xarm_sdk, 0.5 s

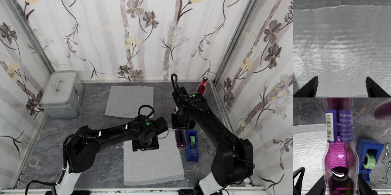R 281 -222 158, 9 1 -100, 0 -100 -1, 49. L 217 -53 67, 5 0 -100, 9 -100 1, 79. Camera -120 -48 891, 63 -1 -78, -1 -100 1
right.set_servo_cartesian([281.1, -222.3, 157.7, -179.6, -5.1, 0.0])
right.set_gripper_position(438)
left.set_servo_cartesian([217.5, -52.8, 66.8, 179.5, -3.0, 5.4])
left.set_gripper_position(710)

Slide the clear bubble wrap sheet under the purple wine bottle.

right.set_servo_cartesian([282.5, -221.9, 156.4, -179.6, -5.1, -0.2])
right.set_gripper_position(275)
left.set_servo_cartesian([218.1, -52.5, 66.1, 180.2, -3.6, 5.7])
left.set_gripper_position(720)
